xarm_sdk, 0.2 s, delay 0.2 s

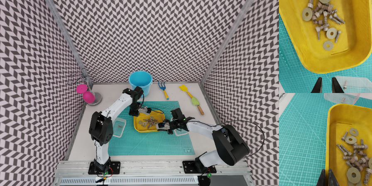R 225 -64 62, -2 79 -62, 98 14 15, 7. L 318 93 123, -2 -15 -99, -98 19 -1, 16. Camera -87 66 882, 63 1 -78, -1 -100 -2
right.set_servo_cartesian([225.1, -64.4, 61.8, 166.4, -50.7, 108.8])
right.set_gripper_position(65)
left.set_servo_cartesian([318.1, 93.5, 123.4, -179.6, -8.6, -101.3])
left.set_gripper_position(147)

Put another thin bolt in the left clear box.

right.set_servo_cartesian([225.4, -64.2, 62.0, 166.3, -50.8, 108.9])
right.set_gripper_position(23)
left.set_servo_cartesian([330.7, 48.5, 98.2, -180.3, -7.7, -98.8])
left.set_gripper_position(143)
